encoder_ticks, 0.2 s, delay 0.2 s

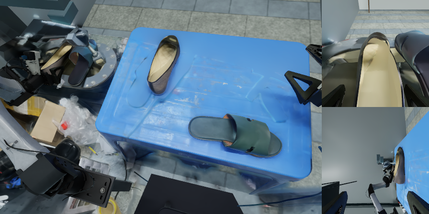R joints -4 100 31 68 -61 90, 374 -188 317, 54 84 -1, -2 0 -100, 91. L joints 56 153 81 34 53 31, 403 675 66, 93 -5 -37, -5 -100 1, 92. Camera 59 -2 708, 35 22 -91, 25 -96 -13
2004,3183,2400,2818,1352,3070,91,2688,3787,2969,2440,2653,2399,92

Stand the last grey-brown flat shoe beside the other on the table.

2004,3183,2400,2818,1352,3070,92,2687,3790,2969,2433,2648,2398,92
